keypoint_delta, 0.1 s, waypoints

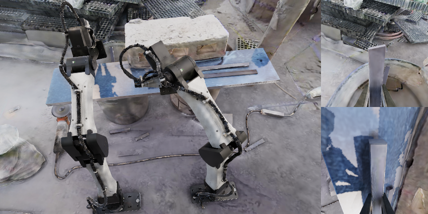R 10 551 465, -3 78 62, -13 -62 77, 13. L -283 520 624, -13 43 89, 98 -8 19, 17. Camera 920, -2 85 53, 100 2 0

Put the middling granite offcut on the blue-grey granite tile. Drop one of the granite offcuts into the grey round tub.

R503498503491490513496506493 L514490518492471509524465518
